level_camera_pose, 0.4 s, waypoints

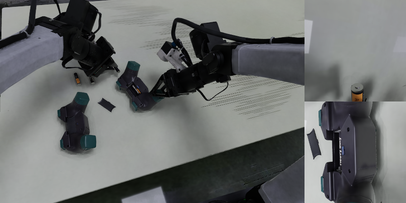R 88 501 326, -64 77 5, 69 55 47, 37. L -48 522 423, 50 79 35, 65 -62 45, 8. Camera 562, 12 86 50, 99 -14 0
R522625332436577505569555547037 L488631356550579535565438545008

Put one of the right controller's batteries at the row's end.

R522625331436577505569555547031 L487637355551580533565439546000
